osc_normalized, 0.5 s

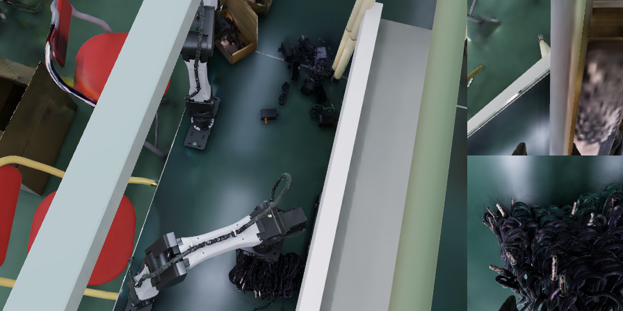R 297 -104 138, 4 -19 -98, 100 -4 5, 43. L -42 584 42, 8 5 -100, 62 78 9, 30. Camera 277 -299 1392, -10 34 -94, 96 28 0

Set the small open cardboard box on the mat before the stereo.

[0.006, -0.005, -0.001, -0.004, 0.004, 0.009, 1.00, -0.005, 0.000, 0.006, 0.003, 0.000, -0.002, 0.36]
